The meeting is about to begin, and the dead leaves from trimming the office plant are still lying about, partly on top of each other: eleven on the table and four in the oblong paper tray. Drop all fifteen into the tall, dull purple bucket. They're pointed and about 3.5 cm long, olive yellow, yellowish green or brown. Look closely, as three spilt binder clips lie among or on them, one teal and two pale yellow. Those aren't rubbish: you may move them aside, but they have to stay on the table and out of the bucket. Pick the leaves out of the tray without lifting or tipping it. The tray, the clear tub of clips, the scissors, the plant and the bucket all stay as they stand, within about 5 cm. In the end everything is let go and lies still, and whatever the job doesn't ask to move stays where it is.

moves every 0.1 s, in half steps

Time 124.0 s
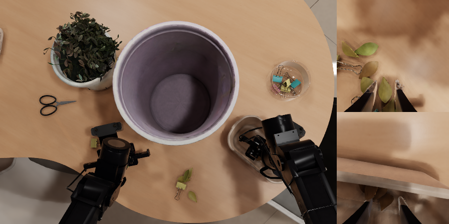C581 R544712247495600501583505445038 L449713254492591540598500519026

R500518500 L499510494
R501518498 L499510494
R501516498 L498512496
R501518498 L498510496
R501518498 L499510494
R501518498 L499510494
R501518498 L498510496
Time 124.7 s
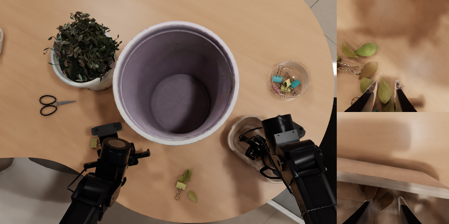C581 R544712247495600501583505445038 L449713254492591541598501519025

R501514498 L499510494
R501510498 L499512494
R501512498497498500462 L499512494497500500475
R501512498497498500462 L499512494497500500475
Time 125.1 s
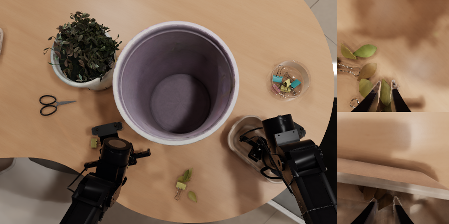C581 R545712247495600501583505445023 L449713254492591542598500518015

R498512499497498500476 L496512492496500499486
R497512500499498502481 L496512492494500501487
R497512500499498502481 L496512492494500501487
R497510500500498500481 L496512492
